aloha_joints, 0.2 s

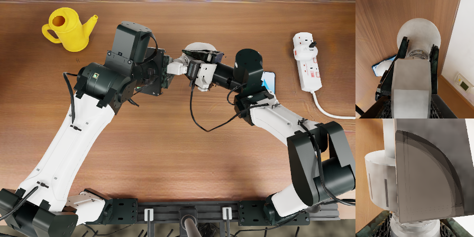R joints 19 98 49 38 -41 -51, 395 11 211, 47 87 -16, 70 -25 67, 36. L joints -25 83 82 -48 14 -105, 337 55 283, 49 -48 -73, 80 -8 59, 26. Camera 4 33 929, 30 0 -95, 0 -100 0
[-0.433, 1.447, 1.436, -0.846, 0.239, -1.834, 0.29, 0.333, 1.714, 0.851, 0.659, -0.721, -0.885, 0.41]

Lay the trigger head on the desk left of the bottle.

[-0.433, 1.443, 1.429, -0.822, 0.237, -1.830, 0.00, 0.337, 1.710, 0.845, 0.659, -0.718, -0.881, 0.00]
